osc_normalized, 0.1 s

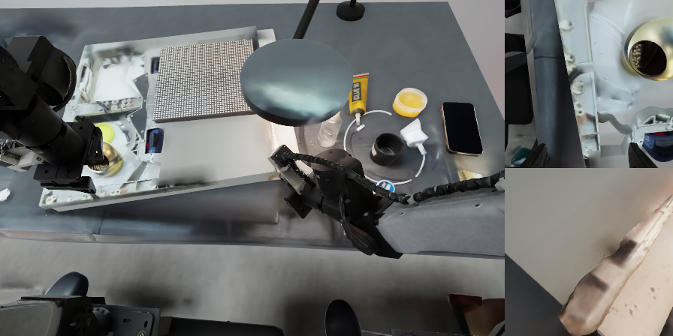R 313 -16 20, 57 57 -59, 77 -62 15, 0. L 251 335 135, 5 9 -99, 99 10 6, 63. Camera 50 9 549, 47 8 -88, 7 -100 -5

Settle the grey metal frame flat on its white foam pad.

[-0.010, -0.013, -0.002, 0.000, 0.000, 0.000, 1.00, 0.001, 0.000, -0.026, 0.003, 0.003, 0.023, -0.36]
